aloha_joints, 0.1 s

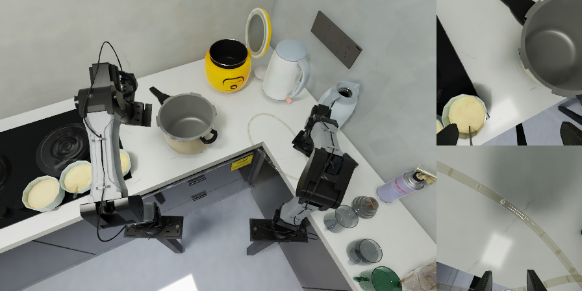R joints -18 92 63 -51 4 20, 296 -340 83, 15 -12 -98, -63 -78 0, 33. L joints 12 77 97 -83 5 12, 278 272 306, 47 0 -88, -2 -100 -1, 92. Camera -168 10 934, 49 -1 -87, 3 -100 2
[0.206, 1.343, 1.700, -1.447, 0.095, 0.211, 1.00, -0.318, 1.598, 1.099, -0.890, 0.071, 0.352, 0.35]

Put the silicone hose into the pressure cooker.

[0.206, 1.343, 1.700, -1.447, 0.095, 0.211, 1.00, -0.182, 1.627, 1.195, -0.941, 0.114, 0.466, 0.35]
